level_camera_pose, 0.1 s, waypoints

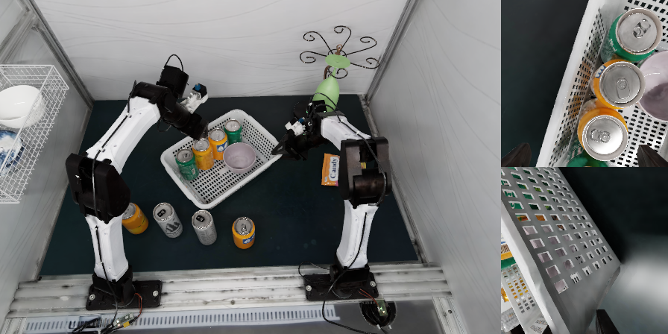R 93 802 568, -73 68 6, 67 74 -11, 21. L -177 707 600, 24 90 36, 84 0 -54, 82. Camera 892, 0 84 54, 100 0 0
R523701392427568506567574489021 L456677400524590536584500446082

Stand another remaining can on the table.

R520699394423563508562577489000 L458681400522592533583500445083
